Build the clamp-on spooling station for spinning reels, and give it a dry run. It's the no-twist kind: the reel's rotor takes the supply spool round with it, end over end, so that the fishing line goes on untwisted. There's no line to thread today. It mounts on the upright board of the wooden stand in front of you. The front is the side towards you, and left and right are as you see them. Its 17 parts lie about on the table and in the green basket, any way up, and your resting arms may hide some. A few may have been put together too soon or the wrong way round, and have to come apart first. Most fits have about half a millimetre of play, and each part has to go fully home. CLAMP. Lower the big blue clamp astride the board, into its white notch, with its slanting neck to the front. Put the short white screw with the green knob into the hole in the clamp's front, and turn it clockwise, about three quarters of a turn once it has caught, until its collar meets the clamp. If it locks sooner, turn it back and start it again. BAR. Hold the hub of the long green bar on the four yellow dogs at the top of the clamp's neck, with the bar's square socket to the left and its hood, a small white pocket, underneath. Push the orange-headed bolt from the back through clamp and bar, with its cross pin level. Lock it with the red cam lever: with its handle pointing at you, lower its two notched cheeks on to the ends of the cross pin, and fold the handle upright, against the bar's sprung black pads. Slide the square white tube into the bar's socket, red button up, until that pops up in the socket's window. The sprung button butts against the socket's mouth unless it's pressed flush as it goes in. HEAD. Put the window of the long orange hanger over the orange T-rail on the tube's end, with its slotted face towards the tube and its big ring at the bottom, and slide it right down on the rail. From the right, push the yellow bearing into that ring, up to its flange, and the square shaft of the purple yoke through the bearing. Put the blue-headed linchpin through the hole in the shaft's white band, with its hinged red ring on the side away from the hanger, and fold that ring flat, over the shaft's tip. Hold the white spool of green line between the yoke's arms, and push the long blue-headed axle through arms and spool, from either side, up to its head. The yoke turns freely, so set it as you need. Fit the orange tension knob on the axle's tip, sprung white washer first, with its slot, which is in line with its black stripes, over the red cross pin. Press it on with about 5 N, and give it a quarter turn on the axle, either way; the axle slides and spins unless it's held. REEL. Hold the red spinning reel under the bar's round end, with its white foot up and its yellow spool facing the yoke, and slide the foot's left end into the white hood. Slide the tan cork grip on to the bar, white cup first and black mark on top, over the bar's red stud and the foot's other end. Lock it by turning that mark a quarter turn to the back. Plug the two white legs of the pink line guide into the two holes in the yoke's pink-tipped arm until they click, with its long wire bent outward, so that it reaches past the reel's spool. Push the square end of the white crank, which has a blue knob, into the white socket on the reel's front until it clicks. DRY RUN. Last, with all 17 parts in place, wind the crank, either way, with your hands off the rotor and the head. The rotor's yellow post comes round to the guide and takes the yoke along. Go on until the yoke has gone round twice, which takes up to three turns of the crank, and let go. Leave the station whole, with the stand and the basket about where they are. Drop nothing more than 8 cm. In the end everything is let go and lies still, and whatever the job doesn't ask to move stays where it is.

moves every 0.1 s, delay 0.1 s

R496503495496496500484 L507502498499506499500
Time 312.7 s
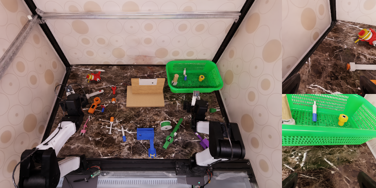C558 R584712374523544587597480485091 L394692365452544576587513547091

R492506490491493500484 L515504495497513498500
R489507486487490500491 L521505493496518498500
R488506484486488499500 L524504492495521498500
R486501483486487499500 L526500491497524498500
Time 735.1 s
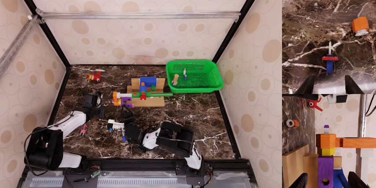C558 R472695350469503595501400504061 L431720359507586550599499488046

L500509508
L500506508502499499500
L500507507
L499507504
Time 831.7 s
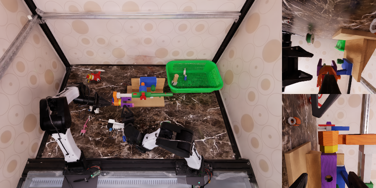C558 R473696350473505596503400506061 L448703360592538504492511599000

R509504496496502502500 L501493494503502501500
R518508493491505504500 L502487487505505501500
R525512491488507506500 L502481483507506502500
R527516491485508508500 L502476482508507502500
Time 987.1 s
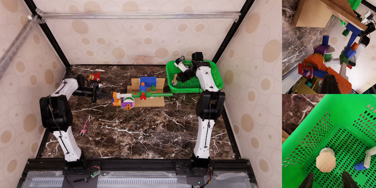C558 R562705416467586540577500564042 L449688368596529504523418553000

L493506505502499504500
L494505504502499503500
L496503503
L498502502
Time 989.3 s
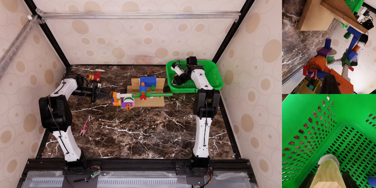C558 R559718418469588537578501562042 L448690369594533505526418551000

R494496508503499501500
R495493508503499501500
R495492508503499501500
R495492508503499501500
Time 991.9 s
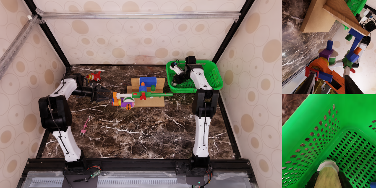C558 R557717418466587536577504564029 L447691370593537506529419551047

R507474485499499508490 L496507495506499522500
R506472480499499509490 L495507498507499523500
R503471476498498511490 L493509501508499524500
R502463474499498513490 L490511505509498524500
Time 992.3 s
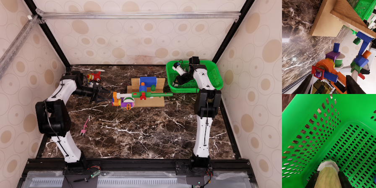C558 R559716415459586532577513562029 L446691368585552508543423547049

R503457475500498515490 L488513508510497524500
R504452474501499517490 L485511513513497525500
R504450473501499518490 L484508518515497525500
R503448471501500518490 L482507523518497526500
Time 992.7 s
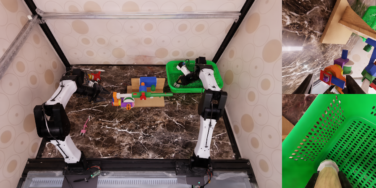C558 R562709409448580531575526561029 L444694369573567513557429542049

R502448470501500519490 L481506526520497526500
R501447469501500520490 L480506528521497527500
R501446469501500520490 L480505530523498527500
R502444470502501522490 L480504532524498527500
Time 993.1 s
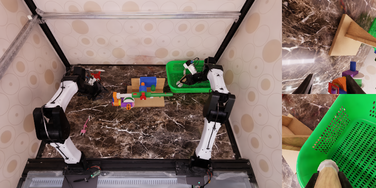C558 R564698403436570532571539559029 L440696375558578524571437532049

R501443469503501523490 L480502533524498527500
R503440472504504524490 L480499533524498527500
R506438476505506524490 L480497534525498527500
R503448482504505519490 L483494528521498521500
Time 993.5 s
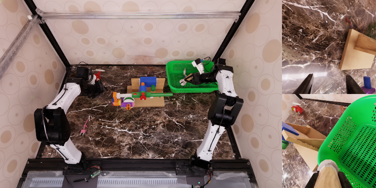C558 R568686397424555536564552556029 L436700381540584537583450523049

R505452489505507518490 L483492529522498521500
R507456493505509519490 L482490531523497522500
R507461496503511520490 L482490532525498525500
R510462499503512521490 L482489533526497526500
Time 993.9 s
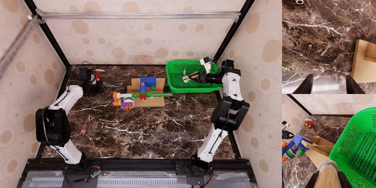C558 R571677395420540544559563551029 L433702386526584548591462516049

R505468500501511521490 L482488535527497526500
R500473498499510522490 L481488535527497526500
R497477494497507522490 L481485536528497526500
R496476490496506522490 L481483536528496526500
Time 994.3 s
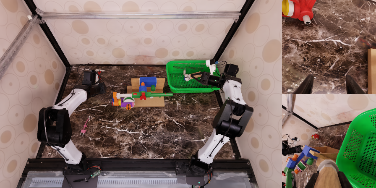C558 R572675394419526552550578538029 L430705391510579561598480510049

R494474484496504521490 L482484534527496525500
R492474477496502521490 L483486533527496525500
R488474468495500520490 L483490530525495524500
R486475462495498519490 L484491528525495524500
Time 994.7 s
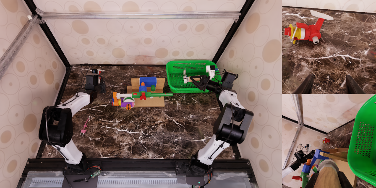C558 R569676389417514554531592524029 L427704398495566575600500506049

R485480458494497516490 L486489526523495521500
R484484458494496513490 L487487523522495519500
R486487462494497510490 L488485519520495516500
R484491462494497509490 L489486516518495515500
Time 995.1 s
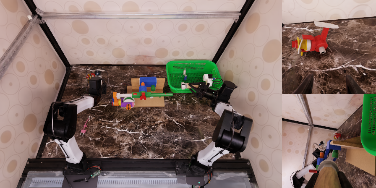C558 R564677377414504551511599511029 L424707403485553583598517507049

R483494461493498508490 L490489515517495514500
R483495463493498507490 L491491513515495513500
R489490475498499504490 L491491514515495513500
R494487487 L491489515516494514500
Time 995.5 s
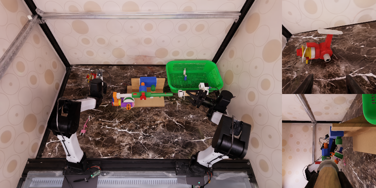C558 R559679366412501548500600497029 L422708407479544587596528509049

R498488494505501499490 L492486518517493514500
R499491496505502498490 L493483520518492514500
R499494496504502498490 L495482520517491513500
R499495496503502498490 L497481519517490511500
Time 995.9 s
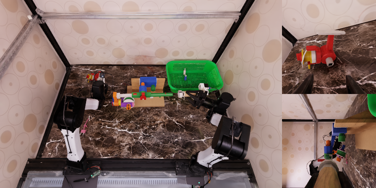C558 R558677364411500547499600497029 L421712411473535590591540512049

R499495497503502498490 L498483516515490509500
R500496499503502499490 L499486513513490508500
R500500500 L498486511512490507500
R501502501 L499485510511489506500
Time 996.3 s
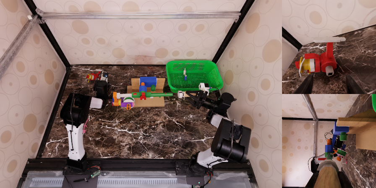C558 R558675363411500547500600501029 L422713415466526590586547518049

R501501503 L499485510511489506500
R501501503 L500486510511490506500
R501502503 L500488509511491505500
R501502502 L500490507510491504500
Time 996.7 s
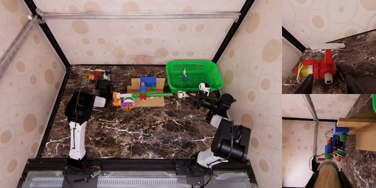C558 R558675363412500548501600502029 L423713420460520589581553525049

R501502501 L500490506509492503500
L498490504509492502500
L496492503508492501500
L494495502508491501500
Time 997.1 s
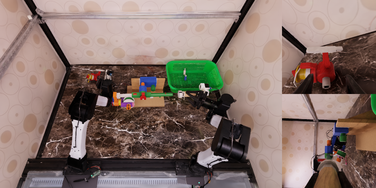C558 R558676363412500548500600501029 L424714422457517589579555528049

L495495501508492501500
L496493499507493500500
L497491498507494500500
L498489498508495499500
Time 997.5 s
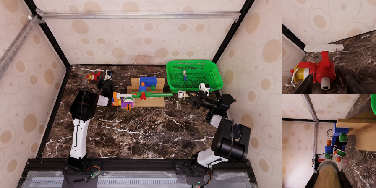C558 R558676363412500548500600501029 L423715422454516587577556530049

L498489499508495499500
L498489499508496499500
L499490499507496499500
L499493499505497499500
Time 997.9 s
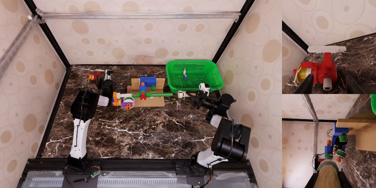C558 R558676363412500548500600501029 L422714422451513587576555535049

L499495499503498499500
L500498500
hold
hold
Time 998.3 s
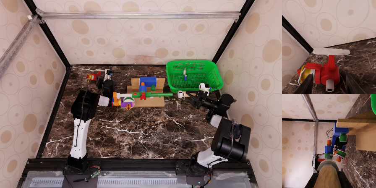C558 R558676363412500548500600501029 L422712422450510586576554538049

hold
hold
L495507508497502501489
L491511514495502501489
L491512513495502501493
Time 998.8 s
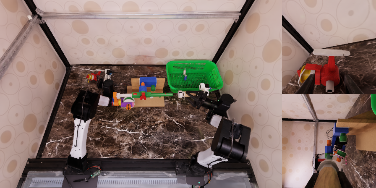C558 R558676363412500548500600501029 L422712423450510586576553538042

L488512513495501501500
L488510512496501501500
L491508512496501501500
L491507510497501501500
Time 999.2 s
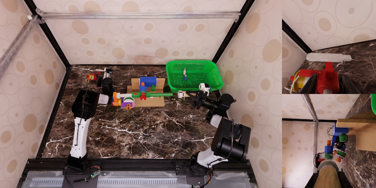C558 R558676363412500548500600501029 L420714427450511586576554537038

L492505509497501501500
L492505509
L492505506497501501500
L494503507498500501500
